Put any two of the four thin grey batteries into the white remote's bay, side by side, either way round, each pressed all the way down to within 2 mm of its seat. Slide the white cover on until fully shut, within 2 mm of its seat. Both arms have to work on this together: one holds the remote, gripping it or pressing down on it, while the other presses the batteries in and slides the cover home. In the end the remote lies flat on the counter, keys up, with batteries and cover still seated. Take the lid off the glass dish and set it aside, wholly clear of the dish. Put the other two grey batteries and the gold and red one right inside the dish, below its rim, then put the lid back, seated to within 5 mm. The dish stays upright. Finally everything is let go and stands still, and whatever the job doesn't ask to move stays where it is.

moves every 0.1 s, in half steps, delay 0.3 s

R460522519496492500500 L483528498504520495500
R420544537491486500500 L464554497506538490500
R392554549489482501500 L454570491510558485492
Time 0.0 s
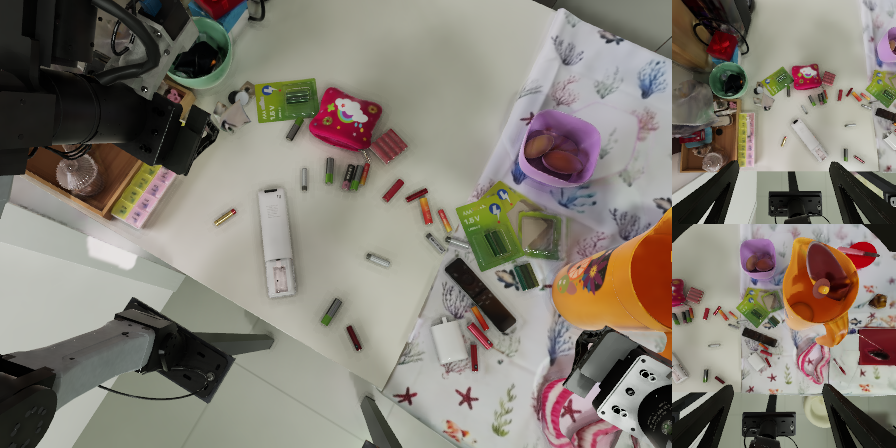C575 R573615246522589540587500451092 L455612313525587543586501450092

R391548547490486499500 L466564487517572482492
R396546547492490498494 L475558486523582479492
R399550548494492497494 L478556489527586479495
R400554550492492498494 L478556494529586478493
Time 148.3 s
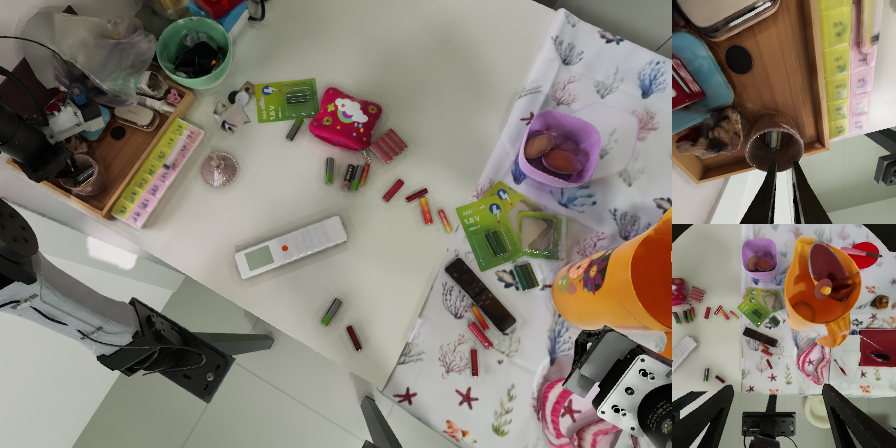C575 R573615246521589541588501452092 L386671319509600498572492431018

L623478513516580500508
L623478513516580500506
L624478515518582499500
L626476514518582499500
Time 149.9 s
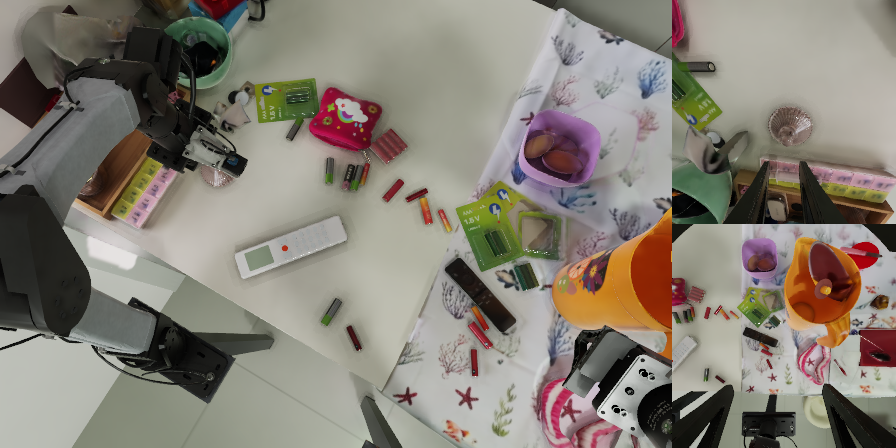C575 R573615246521589541588501452092 L442672326512599509455514412031

L511494499
L509494500
L504494500
L503494501
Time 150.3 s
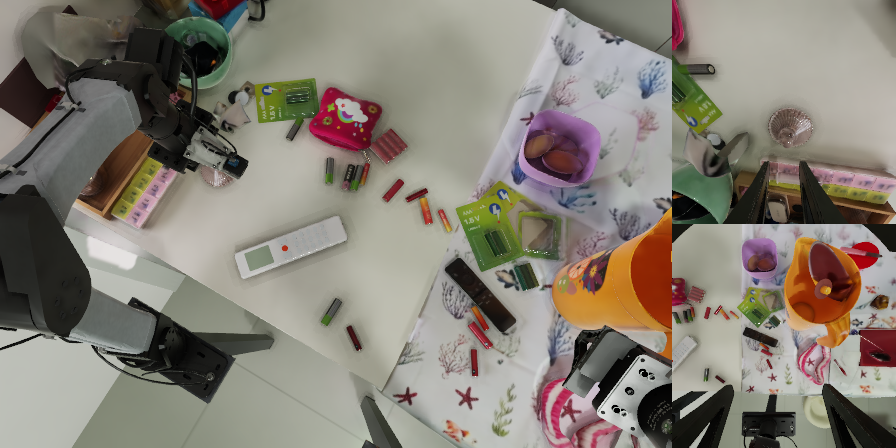C575 R573615246521589541588501452092 L443673326513599509454514413031

L501494502
L501496502
L501496502
L501496502
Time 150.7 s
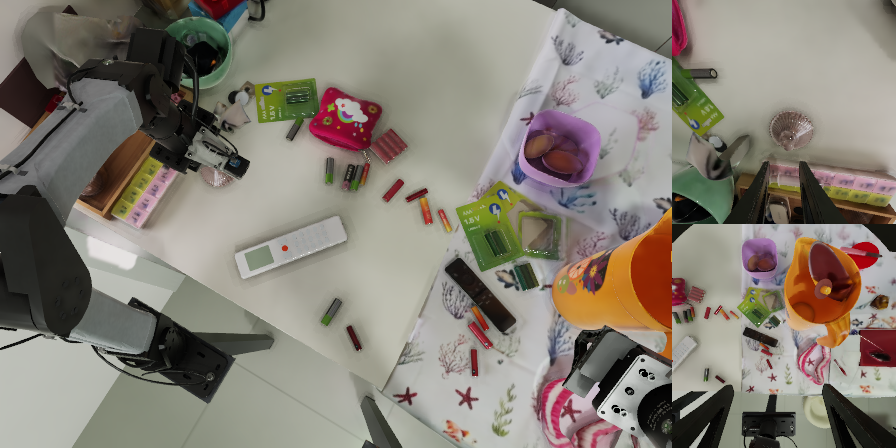C575 R573615246521589541588501452092 L444672326514599509453515413031

L500496500
L498496501
L498496501
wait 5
L498528501
L497558504
L495560496
L496550488491500500500
L497540490489500501500
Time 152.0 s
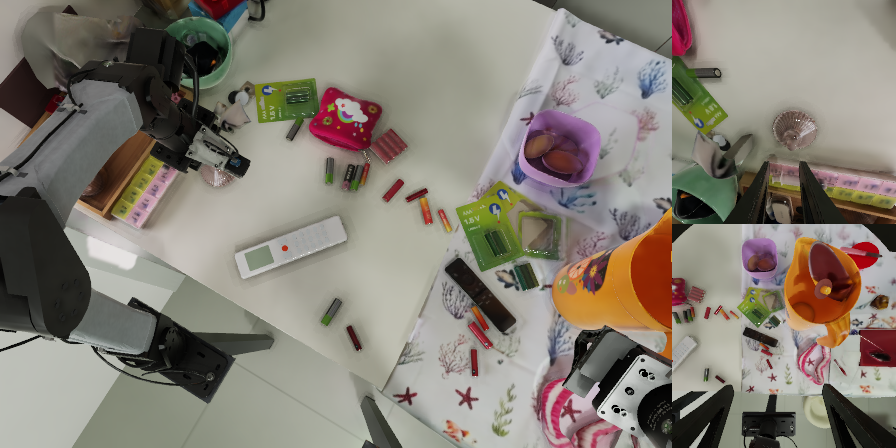C575 R573615246521589541588501452092 L444673327514598512453518414031

L498538492491500500500
L498534492491500500500
L499530489491500500500
L500526491491500500500
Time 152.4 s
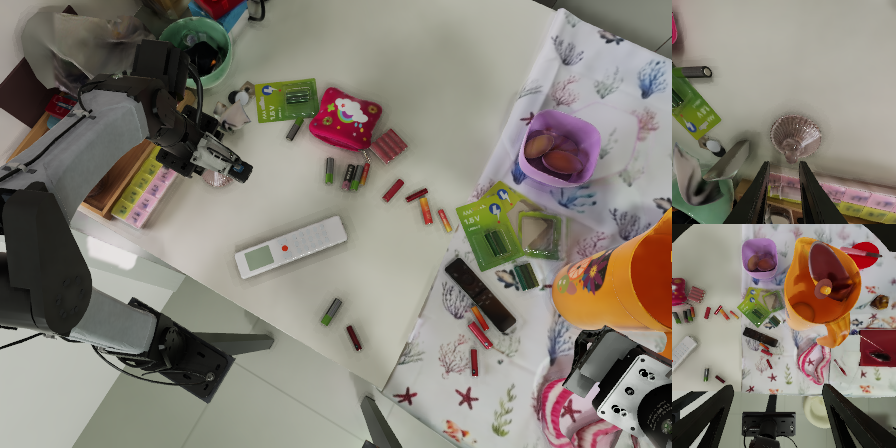C575 R573615246521589541588501452092 L444678327514598513453519414031

L498526492491500500500
L498524492491500500500
L498524492491500500500
L499520494494500501500
L498512496
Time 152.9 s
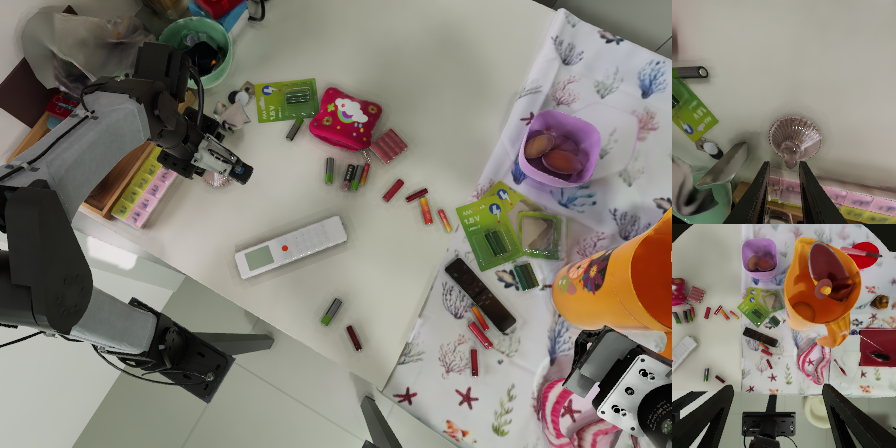C575 R573615246521589541588501452092 L444679327514598512452518414031

L499506498
hold
hold
hold
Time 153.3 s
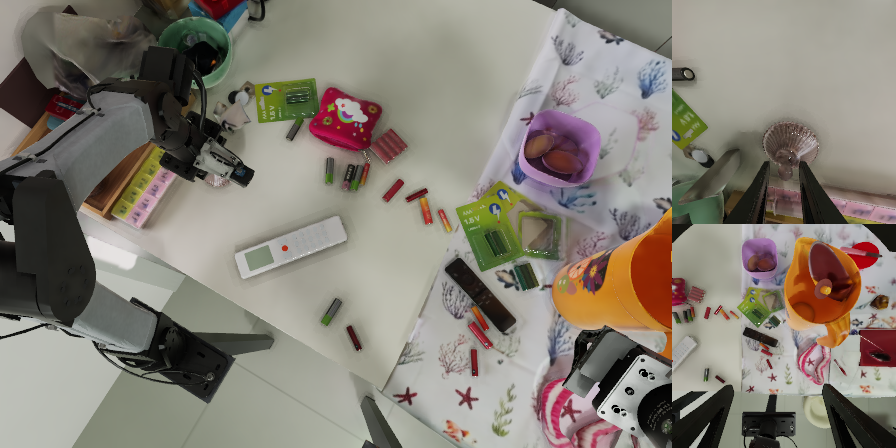C575 R573615246521589541588501452092 L444681326514599510452515413031

L500500500500498500469
L500500500500498500469
L500500500500500500488
L500500500500498500488
L500500500500498500488
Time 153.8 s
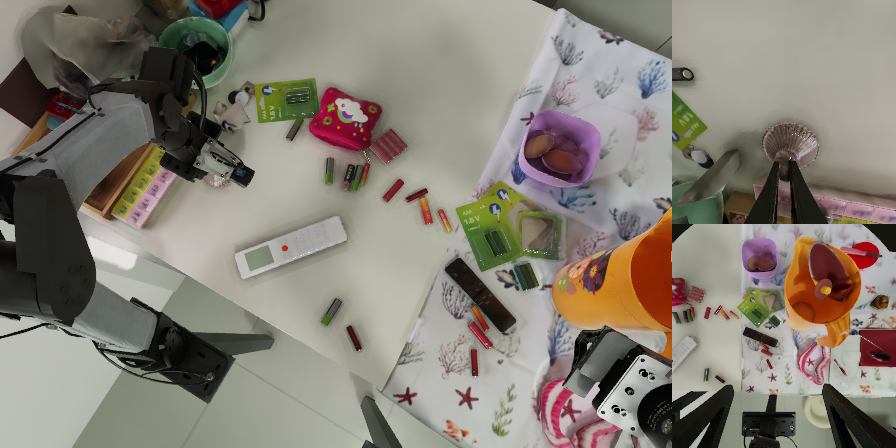C575 R573615246521589541588501452092 L444682326514599510452515413013

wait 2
L497484499
L497470499
L494426497
L489382501
L473356517515494499490
L457350526522488499490
L434388517518468499490
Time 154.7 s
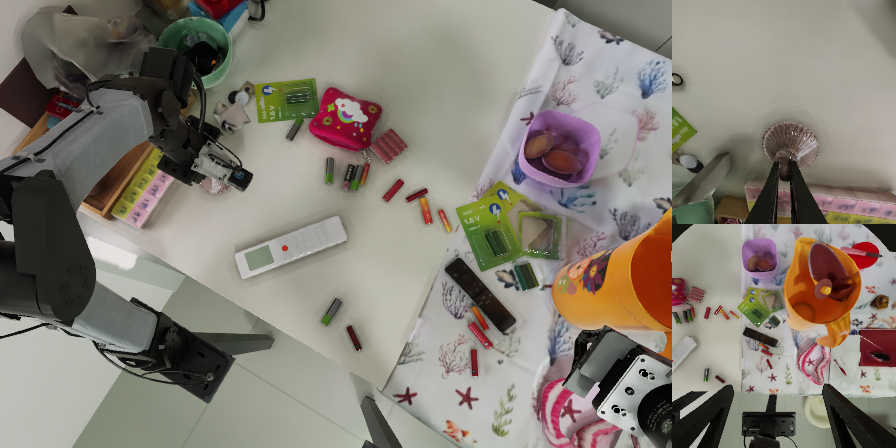C575 R573615246521589541588501452092 L444679322513599502452508412013

L423422512516452500490
L408448506513436502490
L399458502511430503490
L393462499509426504490
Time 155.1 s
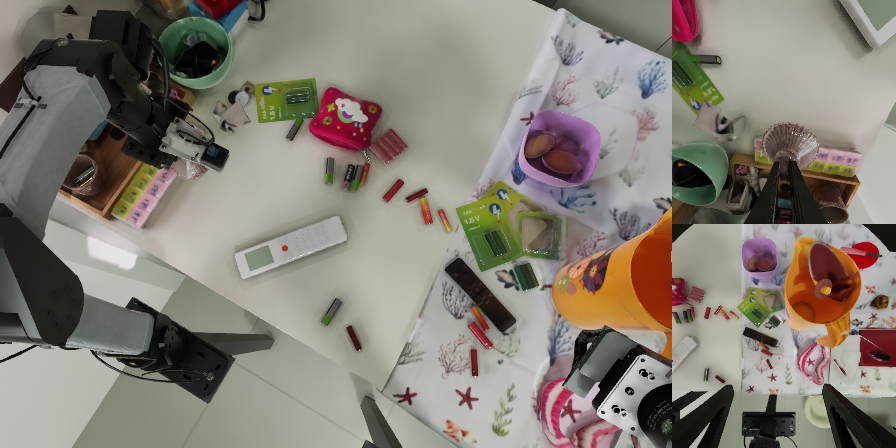C575 R573615246521589541588501452092 L435661323513599507466511407013

L390466494507424505490
L390466494507424505490
L388466495507424505490
L387464497508424507490
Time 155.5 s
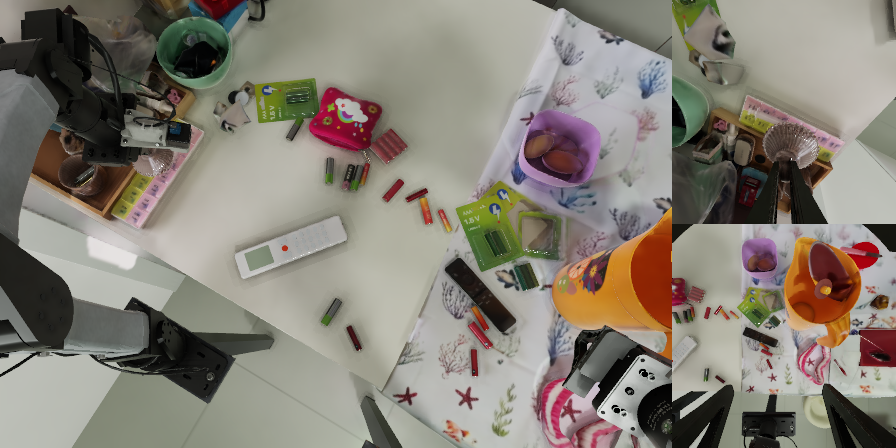C575 R573615246521589541588501452092 L420660323509599511498512401013

L385464501508424507490
L387472502506424506490
L388480499503422505490
L414508501503440505490
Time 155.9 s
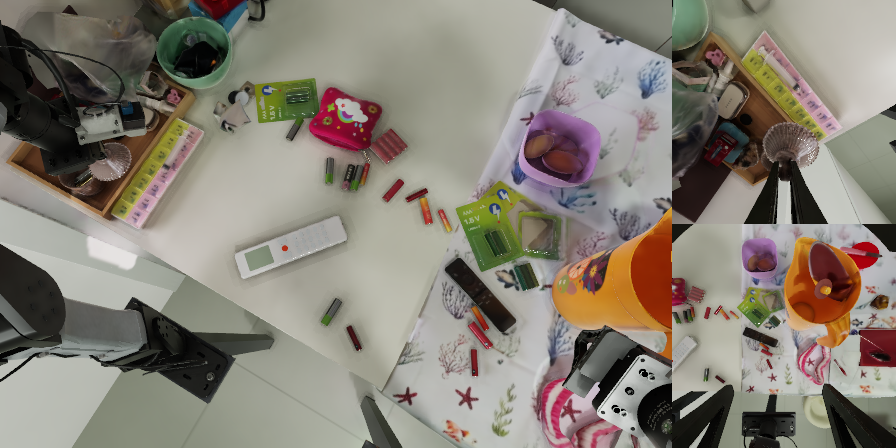C575 R573615246521589541588501452092 L403658321503599514536512408013

L437532502503458505490
L464526501503478505490
L485518490496488502490
L490500494499494503490
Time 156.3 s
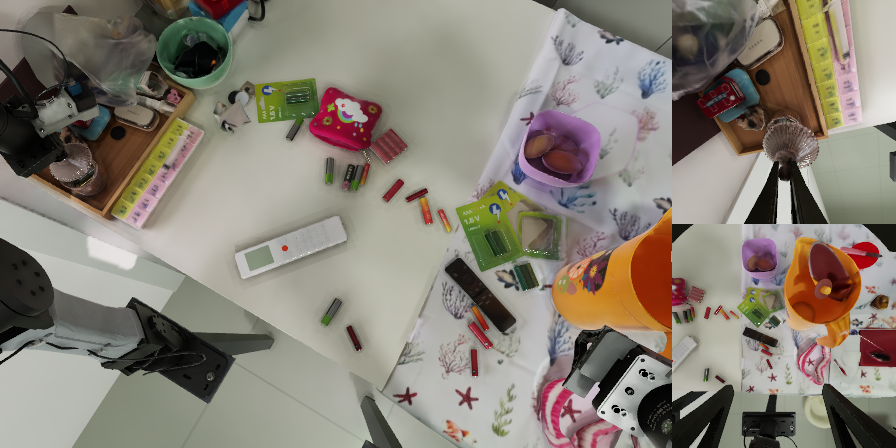C575 R573615246521589541588501452092 L386660322495599516567515428013

L489494497500494504490
L489494497
L489494497
L492494498
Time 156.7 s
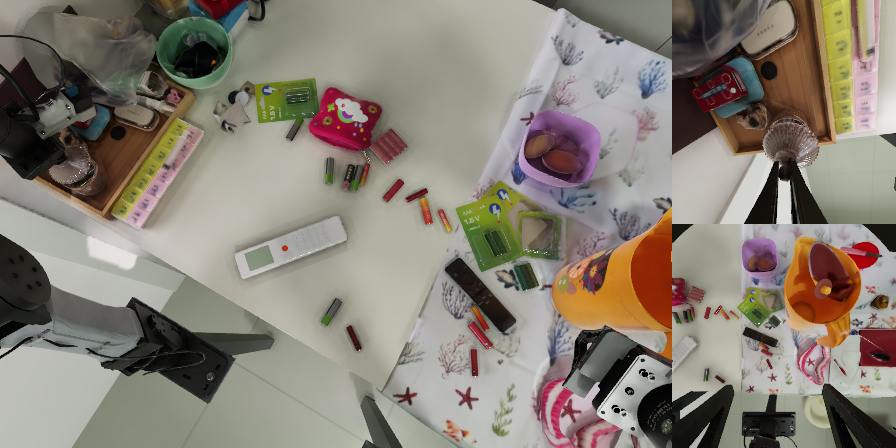C575 R573615246521589541588501452092 L386663321495599515570514430013

L493494499
L496494500
L496494502
L498494501
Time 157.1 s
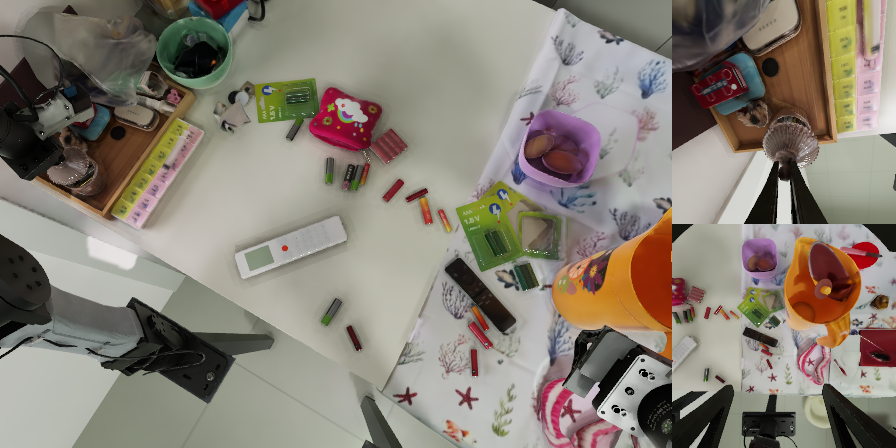C575 R573615246521589541588501452092 L385663320494599514571514431013

L499494503
L499494503
L499494503
L499494503
L499494503
L499494503
L499496503
L499514503
L497532504
L502538499
L509540486494502494490
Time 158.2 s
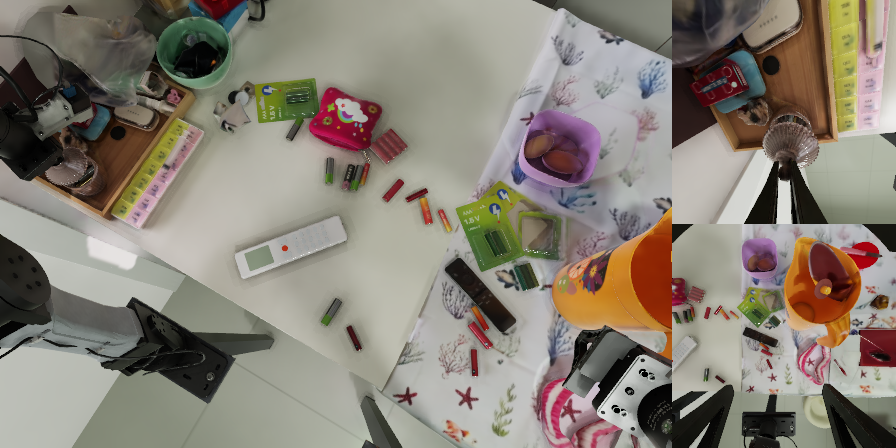C575 R573615246521589541588501452092 L384662321493599515571516432013

L509536486493502495490
L509538488493502495490
L510540490494502494490
L509540488493502495490
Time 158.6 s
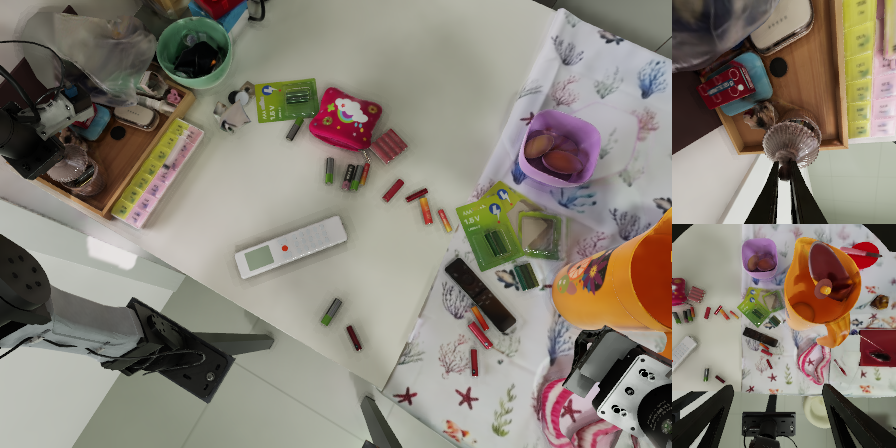C575 R573615246521589541588501452092 L383665322491598517571518432013

L511536487492502493490
L511532487492502493490
L510530490493502495490
L510530490493502495490
